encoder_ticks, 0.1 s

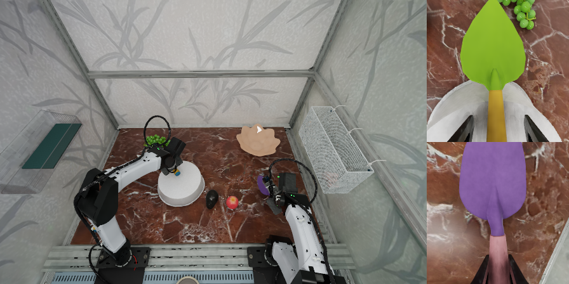R joints -8 51 34 -49 5 -37, 199 -344 88, 38 -13 -92, 41 -86 29, 21. L joints -31 103 75 -41 -23 -67, 386 149 107, 49 16 -86, 61 -77 20, 54. Camera -126 -63 886, 64 0 -76, 0 -100 0
1951,2629,2436,1486,2105,1625,21,1694,3218,2904,1587,1788,1284,54

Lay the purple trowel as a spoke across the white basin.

2059,2630,2498,1454,2076,1601,9,1694,3218,2904,1586,1788,1284,55
